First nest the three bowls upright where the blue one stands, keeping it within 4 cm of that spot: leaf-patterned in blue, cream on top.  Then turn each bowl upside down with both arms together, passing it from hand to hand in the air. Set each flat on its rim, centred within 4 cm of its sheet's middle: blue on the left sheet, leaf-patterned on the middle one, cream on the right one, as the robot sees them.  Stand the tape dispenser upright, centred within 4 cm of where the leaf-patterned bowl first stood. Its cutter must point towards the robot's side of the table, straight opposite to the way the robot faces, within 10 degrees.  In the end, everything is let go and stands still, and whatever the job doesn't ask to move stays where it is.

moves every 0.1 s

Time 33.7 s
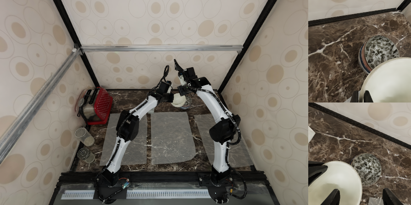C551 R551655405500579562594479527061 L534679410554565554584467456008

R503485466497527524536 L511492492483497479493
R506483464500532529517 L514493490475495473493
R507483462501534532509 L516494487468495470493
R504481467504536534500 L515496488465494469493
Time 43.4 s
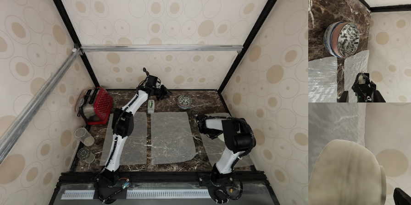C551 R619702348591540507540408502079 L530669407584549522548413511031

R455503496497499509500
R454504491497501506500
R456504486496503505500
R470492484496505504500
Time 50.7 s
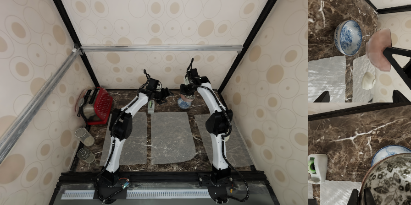C551 R550672414472586543594533496006 L529672401578556529557418506082

R487487478474522538495 L517489474541493522509
R487486478473522537495 L515488478544491523500
R487488478471522537495 L510490485545487524500
R487488478469521536495 L506492488545484525500
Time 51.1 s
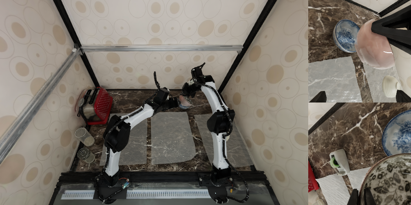C551 R549670409453582532575556465006 L536672387563557552575437478086

R487488479468521536495 L505492487544481525500
R487490479466520535495 L505489485543479525500
R487491478465519535495 L504486482542476524500
R488492477463519534495 L501484480541473523500
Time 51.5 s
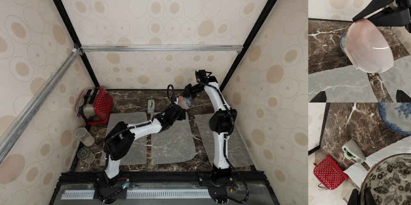C551 R549671405436574521546559433006 L541673376542544579590470469086

R488491477463518534495 L499484477539469523500
R489482480465518534495 L499489475537466523500
R489474483472515530495 L496500479528468521500
R490465485479512526495 L493505482521470518500
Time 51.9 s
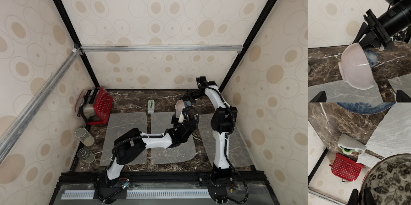C551 R548679401423563510518537409006 L546671365516519597599499484086

R491459489489507520495 L490499493513478510500
R491458490495503515495 L491493500509485504500
R492460491499501512495 L494495503505490501500
R494464490500500510495 L498501503503494501500
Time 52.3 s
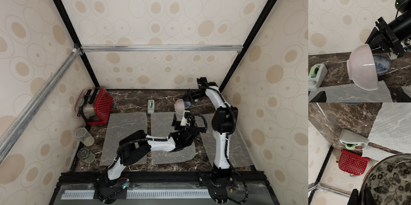C551 R547677401419557510510531406006 L543668364502510599600505497086

R494465491501499509495 L501504502501496501500
R495466490501499508495 L502507502500497501500
R496470490500499507495 L503508502
R497478493500499506495 L502508501
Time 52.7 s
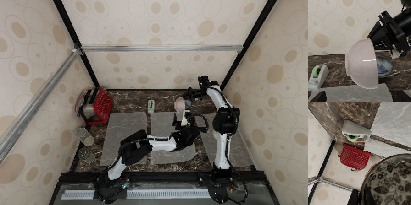C551 R546670399416553511509533406006 L543669364499509600600505500086

R498488496499499504495 L501506500
R499497499 L500503500
hold
R500505502
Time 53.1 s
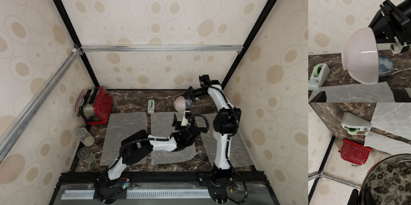C551 R546667398414550510508533406006 L543670364499509600600507501086

R500505502
R500505502
R500506502
R500507502
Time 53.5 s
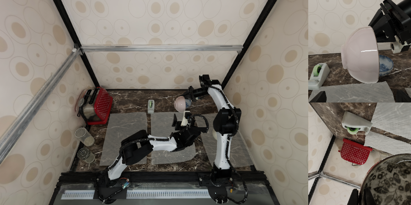C551 R546666398414550510508533406006 L543670364499510600600506501086

R500507502
R500506502
R500506502
R500506502
R500505501
R500503501
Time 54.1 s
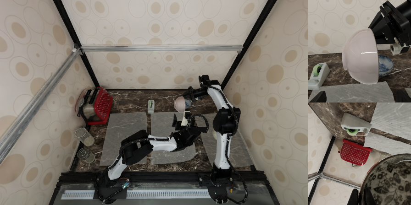C551 R546668398414550510508532406006 L543670364499510600600506501086

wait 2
L500499509501499498500
L499499518501497495500
L498500532501497495500
L496503543501497495500
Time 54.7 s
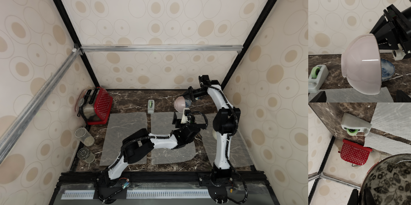C551 R546668399414550510508532406006 L543669370496509600600503504086

L496505544
L499506541
L503504524
L505502511500503501500
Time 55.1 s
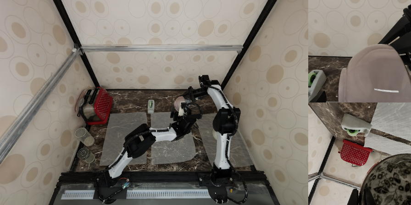C551 R546668399414551510508532406006 L541671383493509599600500507086

L505501502500503501500
L505500500500503501500
L504500500
L503500499
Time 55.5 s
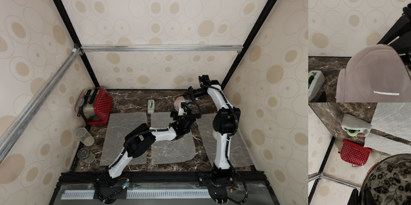C551 R546668399414551510508532406006 L541671383495509599600500505086

L502500500
hold
L501500499500500500460
L500501499500500500460
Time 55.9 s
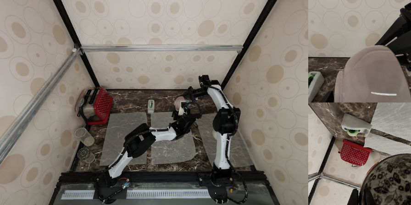C551 R546668399414551510508532406006 L542670383496509599600500504063

L500501499500500500460
L499502500500499501460
L499501500500499501460
L499501499500499501460
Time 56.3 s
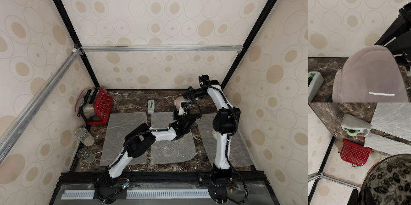C551 R546668399414551510508532406006 L542670383496509600600500504058

R500500499500500500527
R500500500500500500527
R500500500500500500520
L499497499
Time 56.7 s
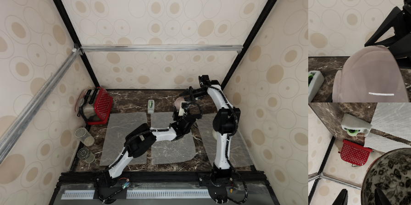C551 R546668399414551510508532406032 L542672383496510599600502504058

L499495499
L499495499
R514498500 L499495500
R528497500 L499495500
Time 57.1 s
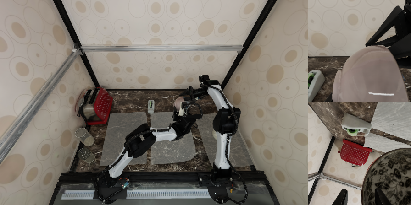C551 R547667399414550510508533406032 L542672383495510599600502505058

R538500501505498495500 L500495500
R541508501507494491500 L500495500
R529517499512489484500 L498498495499501505490
R518524498515485478500 L497502490498502512490
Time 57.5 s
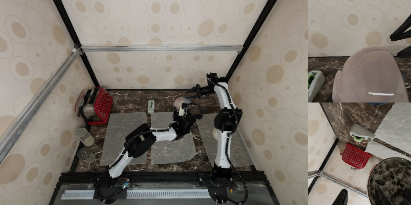C551 R558666403417553515512543411032 L542672383495510599600503505058

R507530497519481472500 L494508482496504525490
R498532501523479468500 L490510476495506535490
R493533505526477466500 L488507473495507540490
R493533509528476464500 L487504473495507541490
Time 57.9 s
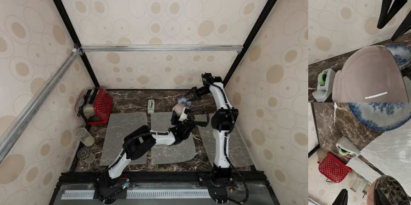C551 R557676402432573511545553428032 L540679375498514599593537497058

R498526513531476463500 L487503473496507542490
R501517517534476463500 L487506473496507543490
R503506520536476463500 L486509473496507544490
R502499523537476463500 L486510473496507545490
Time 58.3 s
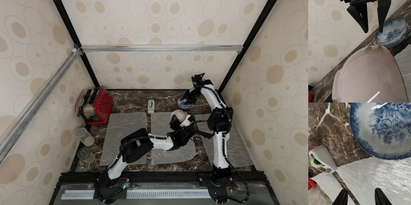C551 R553687404455588517577547457032 L538683366500519598568572486058

R502496525537477462500 L484510474497508545490
R502496526536477461500 L484510474497508545490
R502494526536478461500 L484511476498507543490
R502491528536479460500 L485512477499507541490
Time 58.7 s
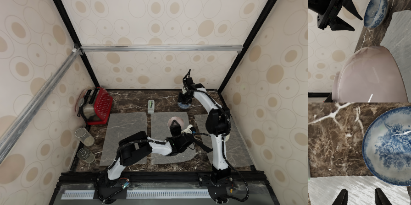C551 R549692408479592533596525491032 L535689358502522597529593478058

R504486527532484466500 L485517481499505534490
R505479526528488472500 L486521485500504528490
R508475522522494481500 L488524492500502519490
R510474516516498488500 L490530496501500512490
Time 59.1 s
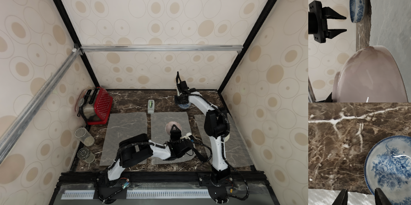C551 R548695411494588546600502509032 L532695353503524597504597476058

R509474512512500493500 L493533499501499507490
R507476508509501496500 L494535500501498504490
R506478505508502497500 L494524500
R506478504507502498500 L495512500
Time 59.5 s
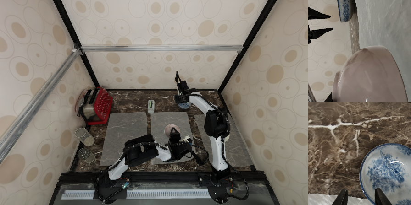C551 R549692413497586551599497510032 L532704353502525597497597475058

R504481503506502498500 L495504500502498499490
R502488503504501499500 L495503500
R501498501 L494504500
R499504500 L493505500
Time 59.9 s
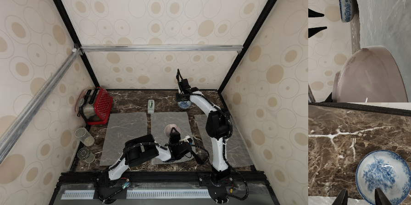C551 R551687415499583556600495509032 L532704353502524597499597476058

R499505498 L494504501494498501517
R499504499 L496503503487499501517
R499504499 L498500504481499500515
R499504499 L501496503477500498500
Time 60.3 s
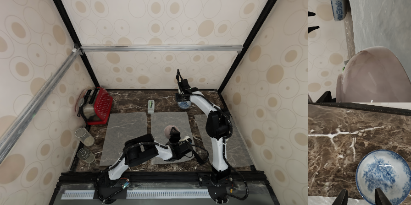C551 R550687415499583556600495509032 L531705353500532595496595468074

R499504499 L498494492480500498500
R499504499 L495497479483500499500
R499503499 L494501464487500500500
R500503499 L496501456491501500500
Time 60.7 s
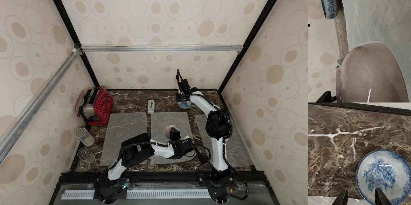C551 R550687414499583556599495509032 L531705348499543590497590457074

R500503499 L499497452493501499500
R500503499 L497493454495499498500
R500503499 L494481470497497498500
R500503499 L492472485498496498500
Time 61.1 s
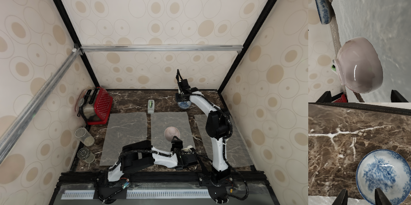C551 R550687414499583556599495509032 L533704334502546589496589454074

R500502500 L490457494498496499500
L490447496498497500500
L491450496498497501500
L489459496498498502500
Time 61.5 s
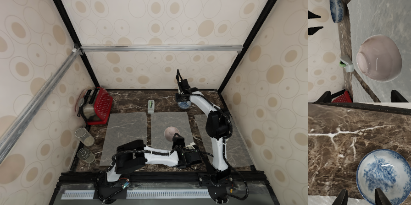C551 R550688414499583556599495509032 L533690333502546589501589454074

L488478496498498504500
L487490495498499505500
L490494497498499504500
L492494498
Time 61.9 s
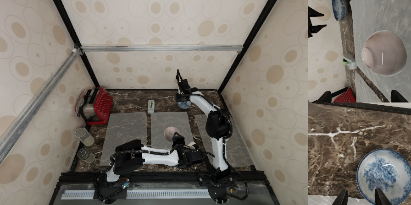C551 R550688414499583556599495509032 L532688332500546589499589454074

L493493498
L494493498
L495493498
L497494499
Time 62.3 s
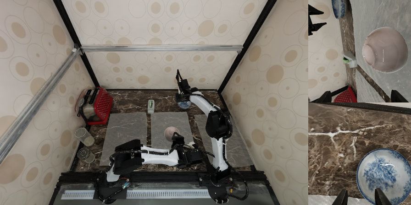C551 R550688414499583555599495509032 L531687332499546589498589454074

L498497499
hold
L500502499
L501502499
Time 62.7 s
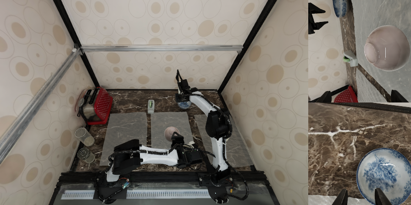C551 R550688414499583555599495509032 L530686332499546589498589454074

L501502499
L501502499
L501502499
L501502500
hold
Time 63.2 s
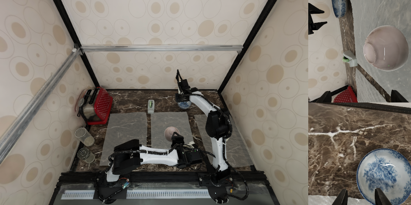C551 R550688414499583555599495509032 L530686332499547588498588453074

hold
hold
hold
R498514507
R497528514
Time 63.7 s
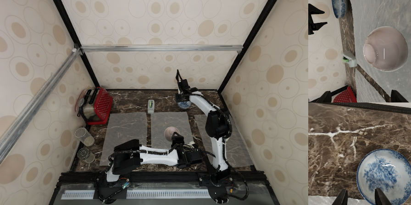C551 R550690415499583555599495509032 L530686332499547588498588453074

R496538517
R496539516
R496531513
R497525511504500501500
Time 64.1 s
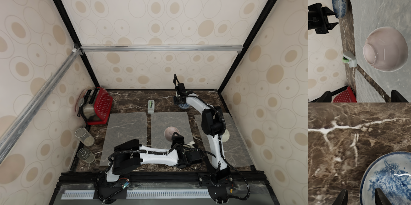C551 R548702419499584554599495509032 L531686332499547588499588453074

R498517507503500501500
R500513504
R500509501
R501506500
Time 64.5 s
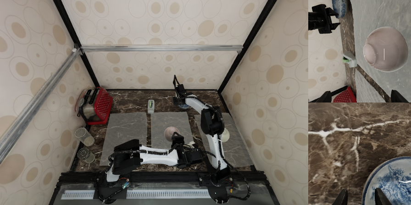C551 R548704420499583555599495509032 L531686332499547588499588453074

R501506499
R501506499
R501506498
R501503499
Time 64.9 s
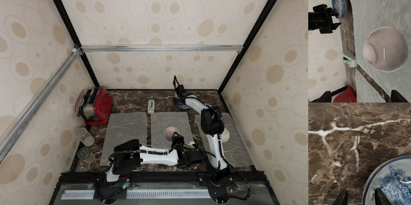C551 R548705420499583555599495509032 L531686332499547588498588453074

R501502499500500500468
R501500500500500500468
R500499500500500500489
R500500499500500500493
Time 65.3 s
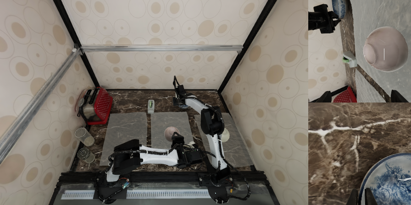C551 R548705420499583556599495509008 L531686332499547588498588453074

R500500499500500500493
R500500499500500500493
R501485499 L498497503501496494514
R501471499 L496494506501493487514
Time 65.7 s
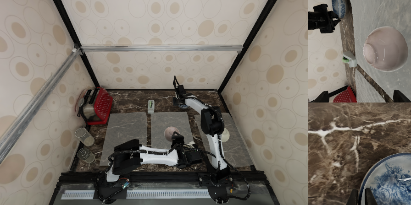C551 R548705420499583556599495509008 L530686332499547588498588453080

R496452495498502505493 L493488512503487476508
R492434494498504510493 L490482516504483467500
R485427491498509518493 L489475521506479460500
R480428485496512524493 L489471522507478457500
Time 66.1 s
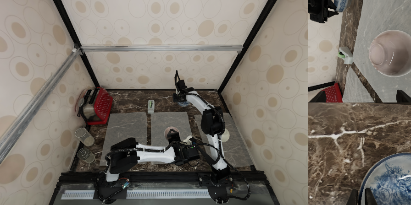C551 R545694418493586551600505505008 L527684336498546589529585456087

R475440475491516531493 L490471522508478456500
R469445469488518537493 L489472521509478456500
R465445466485520540493 L489473521509477455500
R462440467484522542493 L489472521510477455500
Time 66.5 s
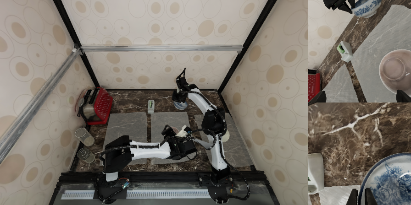C551 R538689410474589538593534483008 L525678342497543590567568470087

R461438467482522542493 L488472522510478455500
R460436467480522542493 L487472522511478455500
R458436466477521541493 L487471522511478455500
R457437464474520539493 L488470521512478454500
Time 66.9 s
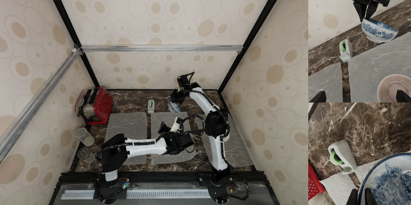C551 R529681403452583527568555452008 L521673348494538592592537490087

R456440462470518538493 L487471521512479455500
R455439461469516537493 L487470521512479455500
R462440466473513532493 L488474518511482461500
R469442471478510526493 L490477514510485467500
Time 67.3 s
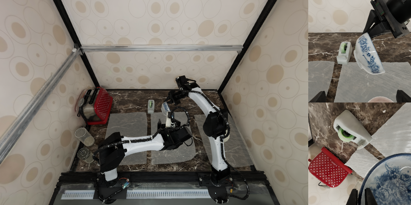C551 R518675395433573513541552425008 L518667354491534594600501510087

R479450478487506519493 L494481508508490478500
R487457485494503513493 L496484505506493485500
R491460488499501510493 L496487503505495491500
R493462490502499508494 L496488503504496494500
